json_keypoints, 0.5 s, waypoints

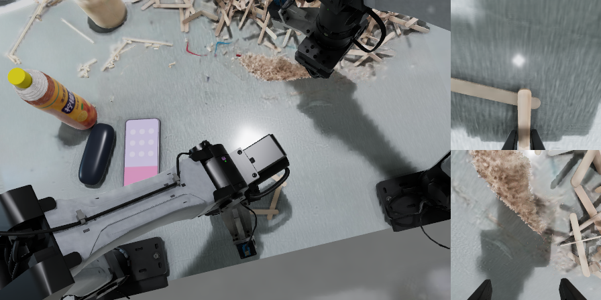R 266 -168 102, 0 -1 -100, 62 -78 0, 59. L 79 57 16, -1 1 -100, -5 100 1, 13. Camera 11 6 707, 22 6 -97, -23 -97 -11
{"right": {"points": [266.5, -166.9, 222.0, 241.3, -136.8, 101.8, 290.6, -198.8, 102.1]}, "left": {"points": [80.5, 55.5, 136.1, 77.9, 73.4, 16.3, 79.6, 40.5, 15.9]}}

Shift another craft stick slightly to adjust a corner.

{"right": {"points": [266.2, -166.7, 221.6, 241.2, -135.8, 101.5, 291.4, -198.5, 101.8]}, "left": {"points": [88.0, 49.9, 180.6, 84.4, 78.3, 61.0, 87.6, 24.9, 60.2]}}
